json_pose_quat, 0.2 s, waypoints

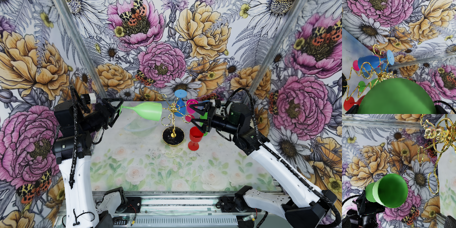R 280 -48 400, 51 85 -13, -1 -15 -99, 92. L 278 258 449, 82 -53 -20, -3 -40 91, 73. Camera -128 50 878, 65 0 -76, 0 -100 0
{"right": {"position": [0.280, -0.048, 0.400], "rotation": [0.629, -0.731, 0.178, -0.196], "gripper": 0.092}, "left": {"position": [0.278, 0.258, 0.449], "rotation": [0.490, 0.737, 0.241, 0.398], "gripper": 0.073}}

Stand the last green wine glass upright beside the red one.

{"right": {"position": [0.289, -0.033, 0.425], "rotation": [0.672, -0.690, 0.195, -0.185], "gripper": 0.093}, "left": {"position": [0.295, 0.226, 0.450], "rotation": [0.556, 0.677, 0.296, 0.381], "gripper": 0.033}}
